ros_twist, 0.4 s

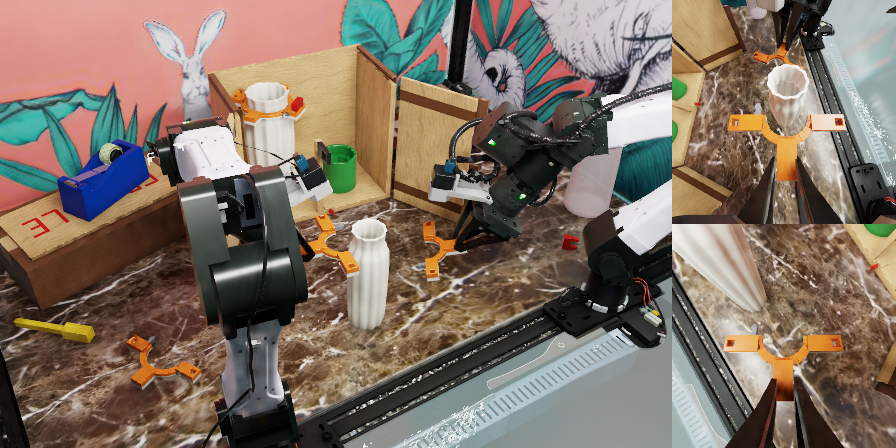R 138 -112 110, 30 45 -84, 83 -56 -1, 20. L 184 142 171, -13 -69 -71, -98 17 1, 20. Camera -474 480 797, 67 -40 -62, -51 -86 0

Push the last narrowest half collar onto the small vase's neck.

right_twist: {linear: {x: 0.007, y: 0.047, z: 0.062}, angular: {x: 0.19, y: -0.13, z: 0.48}}
right_gripper: {position: 0.008}
left_twist: {linear: {x: 0.000, y: 0.000, z: 0.000}, angular: {x: 0.00, y: 0.00, z: 0.00}}
left_gripper: {position: 0.007}
